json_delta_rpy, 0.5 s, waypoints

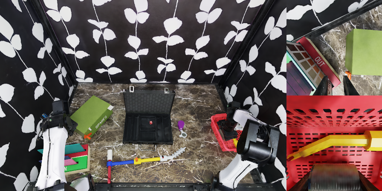R 300 -446 35, 3 -17 -98, -99 -12 -1, 65. L 226 426 196, 26 39 -88, 88 -46 6, 26. Camera -114 51 893, 64 -1 -77, 0 -100 1

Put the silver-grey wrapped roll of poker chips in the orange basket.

{"right": {"position": {"x": -0.1, "y": 0.0, "z": 1.7}, "rotation": {"roll": 0.1, "pitch": 0.0, "yaw": 0.0}, "grip": 0.90}, "left": {"position": {"x": 48.1, "y": -28.6, "z": -2.6}, "rotation": {"roll": 9.2, "pitch": 0.2, "yaw": -25.4}, "grip": 0.30}}
